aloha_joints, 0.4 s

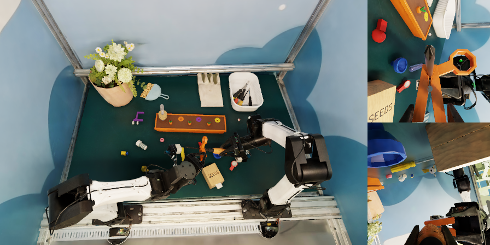R joints 4 98 52 -57 -67 92, 225 -135 122, -16 91 -39, -96 -5 27, 26. L joints -72 79 36 15 -24 -100, 185 -42 164, 64 -64 -42, 27 -32 91, 35. Camera -88 44 935, 49 -2 -87, -3 -100 1
[-1.248, 1.370, 0.629, 0.266, -0.421, -1.751, 0.38, 0.074, 1.713, 0.900, -0.992, -1.171, 1.610, 0.28]

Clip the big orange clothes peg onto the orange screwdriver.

[-1.248, 1.370, 0.629, 0.266, -0.421, -1.750, 0.44, 0.074, 1.713, 0.900, -0.990, -1.170, 1.610, 0.00]
